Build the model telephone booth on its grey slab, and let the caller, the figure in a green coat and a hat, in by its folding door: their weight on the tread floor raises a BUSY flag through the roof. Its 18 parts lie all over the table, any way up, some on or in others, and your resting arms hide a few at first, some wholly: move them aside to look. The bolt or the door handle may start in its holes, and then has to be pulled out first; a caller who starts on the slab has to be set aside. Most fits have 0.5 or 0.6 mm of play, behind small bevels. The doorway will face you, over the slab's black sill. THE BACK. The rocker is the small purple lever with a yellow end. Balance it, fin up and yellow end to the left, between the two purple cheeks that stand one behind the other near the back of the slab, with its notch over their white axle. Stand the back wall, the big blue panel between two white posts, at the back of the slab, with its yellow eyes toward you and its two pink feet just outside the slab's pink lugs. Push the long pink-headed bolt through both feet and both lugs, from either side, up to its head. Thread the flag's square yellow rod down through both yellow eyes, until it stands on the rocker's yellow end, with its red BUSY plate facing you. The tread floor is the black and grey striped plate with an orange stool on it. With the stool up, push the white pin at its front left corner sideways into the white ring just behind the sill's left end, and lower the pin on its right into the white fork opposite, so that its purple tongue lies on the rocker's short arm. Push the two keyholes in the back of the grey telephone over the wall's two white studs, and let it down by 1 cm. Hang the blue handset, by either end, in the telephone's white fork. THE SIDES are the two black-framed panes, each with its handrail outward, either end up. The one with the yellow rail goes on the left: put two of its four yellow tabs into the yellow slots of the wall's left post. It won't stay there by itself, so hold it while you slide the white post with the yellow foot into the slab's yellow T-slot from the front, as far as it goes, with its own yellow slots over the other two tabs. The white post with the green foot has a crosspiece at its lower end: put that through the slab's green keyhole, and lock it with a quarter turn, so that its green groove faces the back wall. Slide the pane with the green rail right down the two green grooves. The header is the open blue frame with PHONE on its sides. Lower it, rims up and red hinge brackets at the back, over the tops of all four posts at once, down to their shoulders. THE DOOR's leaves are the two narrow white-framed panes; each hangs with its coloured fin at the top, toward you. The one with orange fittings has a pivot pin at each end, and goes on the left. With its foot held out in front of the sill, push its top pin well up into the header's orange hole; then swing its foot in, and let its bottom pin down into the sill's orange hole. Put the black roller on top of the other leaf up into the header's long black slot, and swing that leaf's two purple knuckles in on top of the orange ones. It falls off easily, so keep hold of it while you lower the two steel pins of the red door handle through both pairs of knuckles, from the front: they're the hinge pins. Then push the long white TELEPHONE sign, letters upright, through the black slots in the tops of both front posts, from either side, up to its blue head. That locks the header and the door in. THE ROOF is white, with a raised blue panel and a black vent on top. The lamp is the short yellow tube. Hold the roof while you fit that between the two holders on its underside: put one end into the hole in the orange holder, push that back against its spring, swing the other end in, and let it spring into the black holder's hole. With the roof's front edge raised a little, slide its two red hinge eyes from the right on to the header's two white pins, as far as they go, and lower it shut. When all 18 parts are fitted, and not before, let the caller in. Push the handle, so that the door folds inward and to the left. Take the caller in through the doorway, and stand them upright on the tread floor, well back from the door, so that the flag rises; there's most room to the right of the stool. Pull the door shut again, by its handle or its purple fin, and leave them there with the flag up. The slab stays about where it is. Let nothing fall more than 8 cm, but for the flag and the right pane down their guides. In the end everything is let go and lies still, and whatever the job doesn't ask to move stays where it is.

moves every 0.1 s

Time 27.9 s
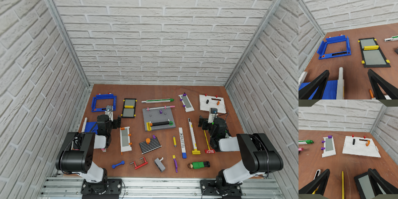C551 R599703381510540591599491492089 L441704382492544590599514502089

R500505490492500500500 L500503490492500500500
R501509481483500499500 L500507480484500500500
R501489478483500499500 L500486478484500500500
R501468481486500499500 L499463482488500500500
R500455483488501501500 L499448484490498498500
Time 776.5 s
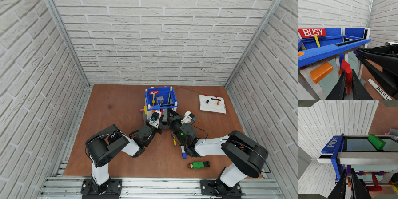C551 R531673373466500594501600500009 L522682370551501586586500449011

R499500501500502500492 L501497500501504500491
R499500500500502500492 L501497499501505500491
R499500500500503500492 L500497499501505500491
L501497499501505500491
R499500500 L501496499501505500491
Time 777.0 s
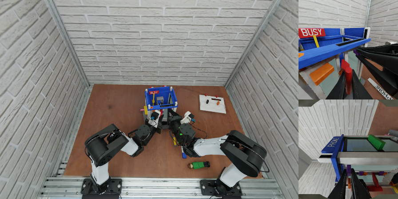C551 R531673374469500595501600500009 L522682371554501584584500446011

R499500501500502500492 L501496499501505500491
L500496499501505500491
R499500500500502499492 L500496499501505500491
R499500500500502499492 L501496499501505500491
R499500500500503500492 L500496499501504500491
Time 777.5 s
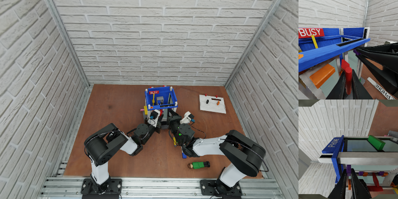C551 R531673374472500596501600500009 L522682371558501582582500442011

L500496499501504500491
R499501500500502499492 L500495499501504500491
R500500500500502499492 L500495499501505500491
R499500500 L500495499501505500491
L500495498501504500491
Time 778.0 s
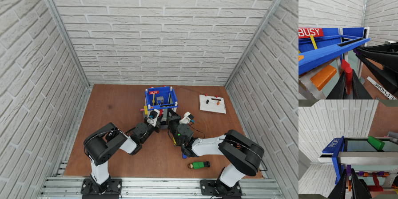C551 R531673374475500597501600500009 L521682372560501580580500440011

L500495498
L500495498
L500495498
L501495498
L501496498
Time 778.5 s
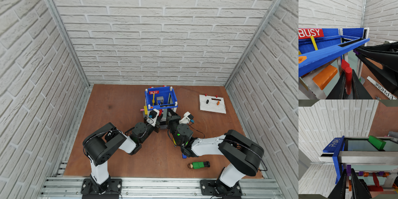C551 R530673374475499597501600501009 L521682372561501579579500439011

R501502500 L502497498
R501503500 L502497499
R501503500 L501498499
R501503500 L501498499
R501503500 L501498500
